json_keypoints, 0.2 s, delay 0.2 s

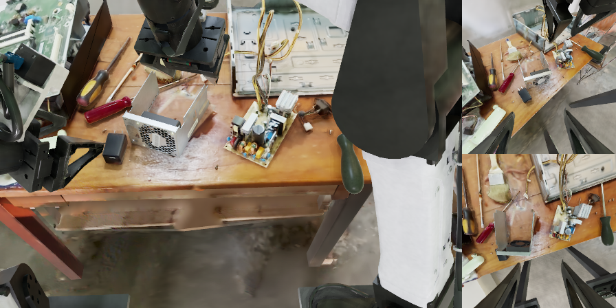R 316 30 176, 27 -14 -95, -31 -95 5, 59. L 222 183 157, 62 -54 -57, -64 -77 3, 69. Camera -82 -1 542, 57 -4 -82, -4 -100 2
{"right": {"points": [284.2, 46.3, 290.7, 328.3, 67.1, 174.3, 304.0, -7.6, 178.3]}, "left": {"points": [147.4, 248.0, 226.3, 192.8, 149.2, 158.6, 250.2, 217.8, 156.2]}}

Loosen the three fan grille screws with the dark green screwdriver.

{"right": {"points": [307.1, 65.5, 234.5, 354.7, 77.6, 120.4, 329.1, 18.9, 121.5]}, "left": {"points": [146.7, 247.5, 229.4, 192.0, 146.5, 165.1, 251.3, 212.6, 164.5]}}
